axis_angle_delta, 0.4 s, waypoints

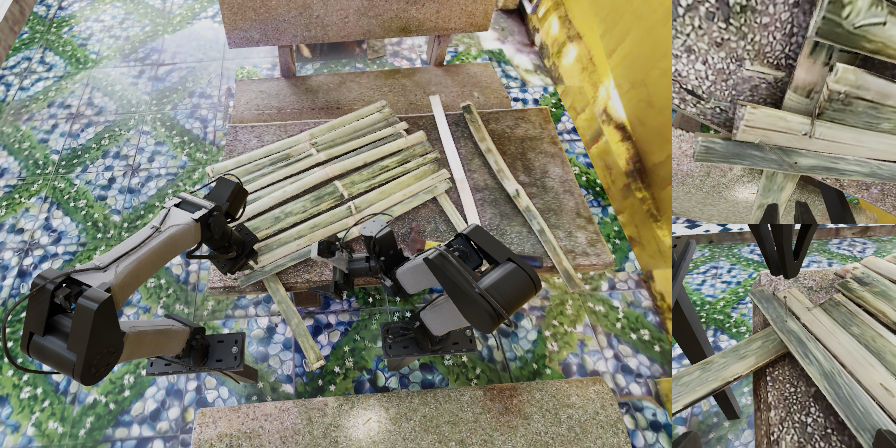R 162 -13 55, 12 91 -39, 99 -13 -1, 92. L 180 130 76, -4 -25 -97, 67 -72 16, 10. Camera -135 -45 856, 46 -3 -89, -7 -100 0

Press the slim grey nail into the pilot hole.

right position: 0.0 0.0 0.0; rotation: -0.15 -0.86 0.50 0.1
left position: -0.1 0.4 -0.8; rotation: -0.20 0.14 0.97 22.9; gripper: 1.6
